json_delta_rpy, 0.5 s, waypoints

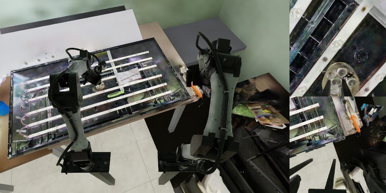R 273 -274 296, 43 0 -90, 2 -100 1, 92. L 463 232 37, 27 -18 -95, -56 -83 0, 14. Camera -171 -22 881, 53 -3 -85, -1 -100 2

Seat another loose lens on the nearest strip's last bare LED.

{"right": {"position": {"x": 0.2, "y": 0.0, "z": 0.2}, "rotation": {"roll": 0.0, "pitch": -0.1, "yaw": 0.0}}, "left": {"position": {"x": -3.3, "y": -52.6, "z": 53.5}, "rotation": {"roll": 0.2, "pitch": -3.4, "yaw": -0.1}, "grip": 0.11}}
